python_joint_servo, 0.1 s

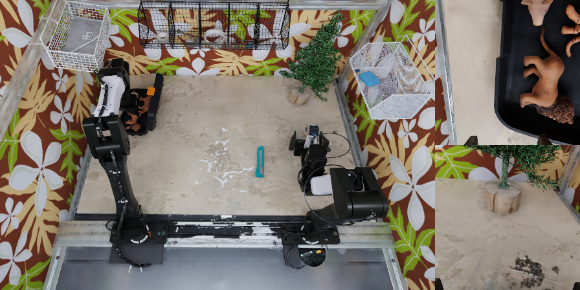R joints 2 85 11 62 12 -3, 355 -325 112, 96 -18 -22, -16 -98 10, 91. L joints 8 128 118 -70 -17 8, 466 417 119, 13 31 -94, 1 -95 -31, 38. Camera -170 25 980, 48 0 -88, 0 -100 0
right.servo_j([0.028, 1.480, 0.186, 1.078, 0.217, -0.056])
right.gripper.move(0.091)
left.servo_j([0.147, 2.228, 2.068, -1.224, -0.288, 0.144])
left.gripper.move(0.038)

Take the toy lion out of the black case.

left.servo_j([0.144, 2.288, 2.116, -1.271, -0.302, 0.151])
